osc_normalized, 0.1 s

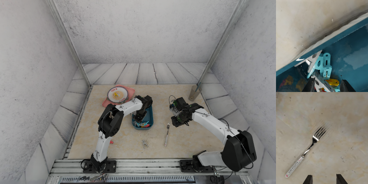R 243 -203 120, 18 8 -98, 34 -94 -1, 32. L 305 53 58, 3 5 -100, 85 -53 0, 33. Camera -139 59 879, 67 0 -74, 0 -100 -1

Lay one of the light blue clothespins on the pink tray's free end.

[0.000, 0.000, 0.000, 0.000, 0.000, 0.000, 0.31, 0.000, 0.000, 0.000, 0.000, 0.000, 0.000, 0.29]
